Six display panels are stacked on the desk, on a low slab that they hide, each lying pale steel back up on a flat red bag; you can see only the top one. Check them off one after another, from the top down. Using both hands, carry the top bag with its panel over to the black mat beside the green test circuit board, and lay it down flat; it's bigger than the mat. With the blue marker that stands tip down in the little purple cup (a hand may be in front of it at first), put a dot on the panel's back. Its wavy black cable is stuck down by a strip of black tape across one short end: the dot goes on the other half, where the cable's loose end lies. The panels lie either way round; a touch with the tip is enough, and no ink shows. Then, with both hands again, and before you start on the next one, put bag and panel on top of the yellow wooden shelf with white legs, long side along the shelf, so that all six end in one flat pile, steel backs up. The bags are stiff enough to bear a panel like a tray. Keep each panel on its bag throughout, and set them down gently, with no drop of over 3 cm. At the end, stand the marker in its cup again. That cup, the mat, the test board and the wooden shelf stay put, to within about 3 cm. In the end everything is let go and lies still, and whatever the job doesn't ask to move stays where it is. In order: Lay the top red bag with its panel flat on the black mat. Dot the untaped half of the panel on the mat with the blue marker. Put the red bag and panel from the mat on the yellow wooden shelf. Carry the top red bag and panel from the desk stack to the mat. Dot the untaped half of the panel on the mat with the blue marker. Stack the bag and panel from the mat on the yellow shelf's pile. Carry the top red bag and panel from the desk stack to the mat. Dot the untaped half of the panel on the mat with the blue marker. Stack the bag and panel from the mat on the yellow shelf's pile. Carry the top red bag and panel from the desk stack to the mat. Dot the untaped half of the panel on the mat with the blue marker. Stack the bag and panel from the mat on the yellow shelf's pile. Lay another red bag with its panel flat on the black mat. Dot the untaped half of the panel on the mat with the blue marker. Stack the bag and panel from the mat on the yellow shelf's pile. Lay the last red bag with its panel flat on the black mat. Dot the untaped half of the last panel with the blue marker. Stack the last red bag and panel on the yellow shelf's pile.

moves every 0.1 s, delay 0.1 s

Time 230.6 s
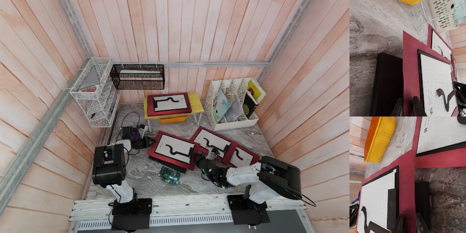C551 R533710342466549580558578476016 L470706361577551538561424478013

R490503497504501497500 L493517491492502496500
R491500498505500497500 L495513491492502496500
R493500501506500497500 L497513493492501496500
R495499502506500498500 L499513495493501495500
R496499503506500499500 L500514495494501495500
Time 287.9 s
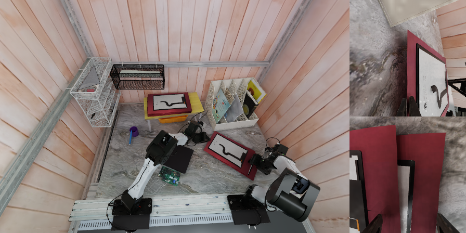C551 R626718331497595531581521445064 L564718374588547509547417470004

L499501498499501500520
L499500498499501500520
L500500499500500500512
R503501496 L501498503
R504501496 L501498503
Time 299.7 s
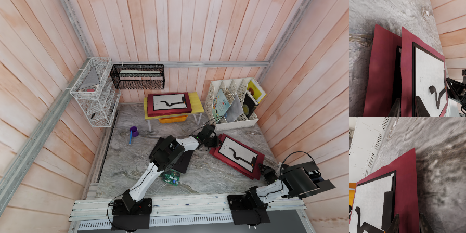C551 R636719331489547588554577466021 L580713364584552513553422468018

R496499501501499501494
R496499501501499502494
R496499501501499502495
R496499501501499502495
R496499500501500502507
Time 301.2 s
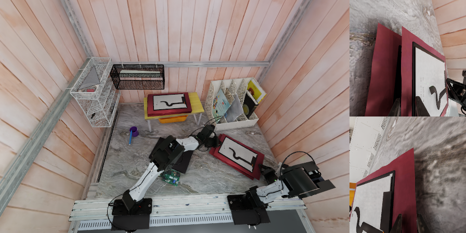C551 R636719331489547588554577466017 L579713364584552513554422469018

R497499500
R498499500
hold
L501499499
L501499499
L501499499500500499514
L501499499500500499508
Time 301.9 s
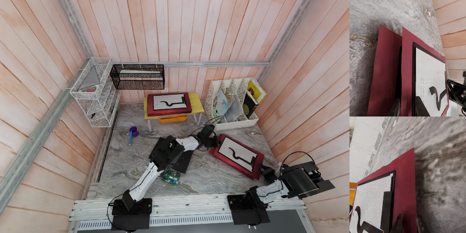C551 R635719332488546588553578467017 L579714365583553515555422469023

R502501500 L502497497
R509502500498500495500 L503494497500502497500
R510502500498500494507 L504492497500502497500
R510502500498500494500 L504492497500502497500
R510502500498500495500 L504492497500502497500
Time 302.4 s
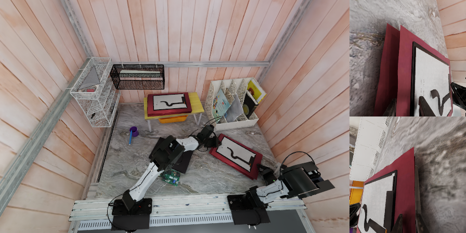C551 R633719332486544589550581468015 L579715365583554515556423470026

R509502500498500495500 L503491499500502497500
R508502500498500495500 L501489500500501497500
R506503499498501496500 L500489501
R505504499498501497500 L500490502
R504504498498501498500 L500489503
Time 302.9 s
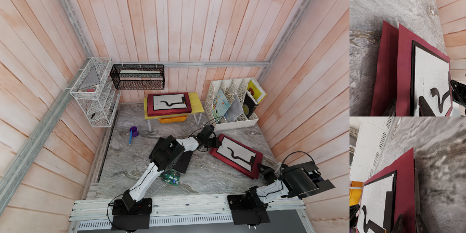C551 R634718332486544589552579469015 L579715364583554514555422469026

R503504498 L500489504
R502504498 L500489504
R501504498 L500489505
R501503498 L500489505501499498495
R501503498 L500490505501499499495
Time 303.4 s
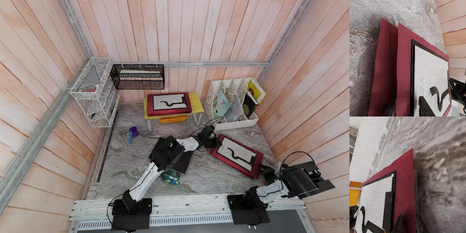C551 R635718332487545589553579468015 L579715363584553513555422470024

R500502499 L500490505501499499494
L500490505502499499495
L500490506502499499495
L498492506502499499507
L497495507
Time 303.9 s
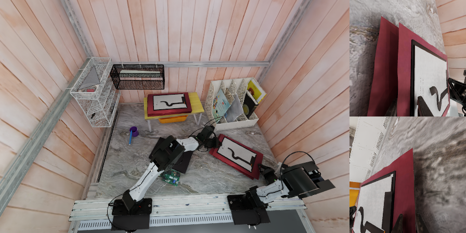C551 R635719332487546588553578467015 L579715363584553512554421470023

L497495507
L497495507
L498495506
L498495505
L498495505
L498495504
L498496504
L498496504
L499498503
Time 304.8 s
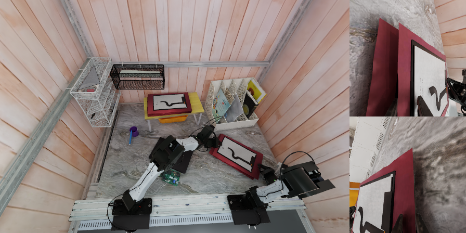C551 R635719332487546588552579467015 L579714363584553512554421470022

L499499503
L499500503
L499500503
L499500503
L499500502
L499500502
L499501502
L499501502
L499501502
L499501502
L499501501
hold
R501500500500499499514
R501500500500500499509
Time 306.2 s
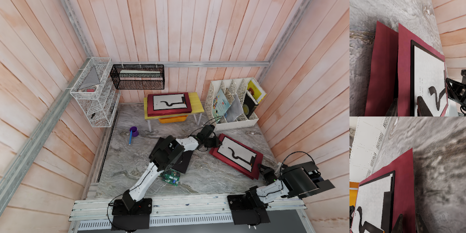C551 R635719332488546588553578466020 L579713364585551513553421468022

L499503500
L498509498498500502507
R499499500501501503500 L497512498497500503500
R498499500501501503500 L497511498497500503500
R498499501501500503500 L497511498497500503500
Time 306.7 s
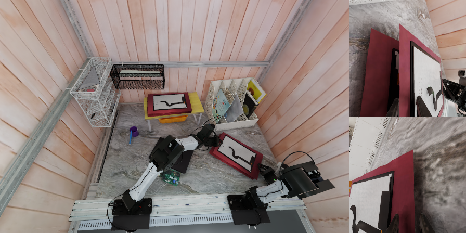C551 R635719332488547588555576467025 L580711364586550514551421467020

R498499501501500503500 L499511497497500503500
L501511496497500503500
R500499500 L504510495498500502500
L506510493498500502500
L505510494498500502500
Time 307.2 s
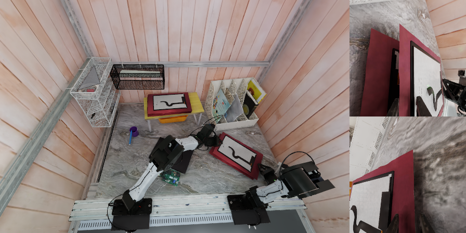C551 R635719332488546588554577467025 L580711364586550514551421467020

L505510494498500502500
L505511494498500502500
L505510494498500502500
L505510494498500502500
L504510496498500502500
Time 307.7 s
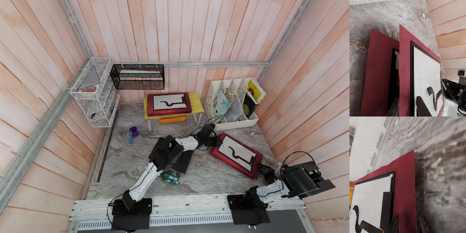C551 R635719332487546588553578467025 L580711364585550514552421467020

R500501500500500499495 L503511496
R500501499500500500495 L502511496
R500501499500500500494 L501510496
R500500500500500500494 L500509496
R500500500500500500494 L500508496
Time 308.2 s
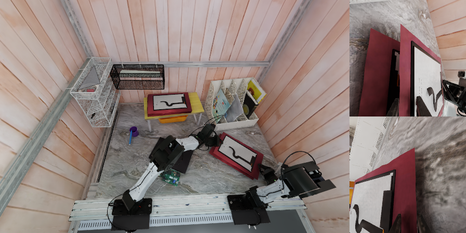C551 R635719332488546588554578467017 L580711364585550514552421469020

R499499500500500500494 L500507496
R499499500500500500495 L500506496
R499499501500500500495 L500506496
R498499501500500500507 L500505496
L500505496
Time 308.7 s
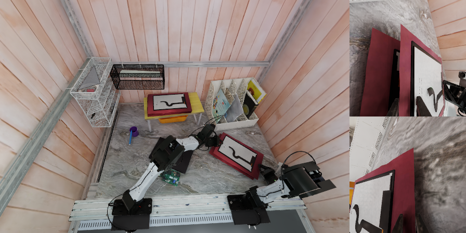C551 R636719332488546588554578467015 L581712364585550514552421469020

L500505496
L500504496
L499503497
L499503497
L500503497
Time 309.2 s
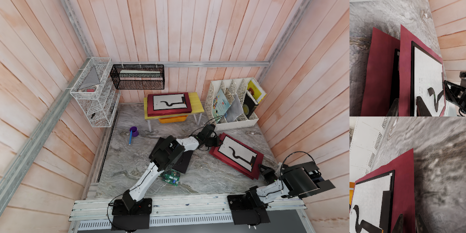C551 R636719331489546588554577466015 L581712364585551514552421469020

L499503497
L499502497
L499502497
L499502497
L499502497
L500502497
L500502497
L499502497
L500502497
L499502498
L499502498
L500501499
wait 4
R500492500 L500495498498500499500
R502484500501500499500 L501490498497500498500
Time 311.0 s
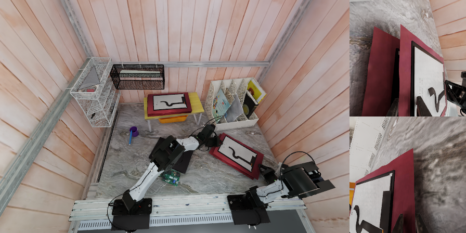C551 R636719331489547588554577466014 L580713364585551514553421468021

R502475500 L501485498497500497500
R502469501 L501479499496500495500
R501466501502499502500 L502473500497500494500
R499465501503499503500 L501468501497501494500
R498468501503499505500 L501467502498501494500
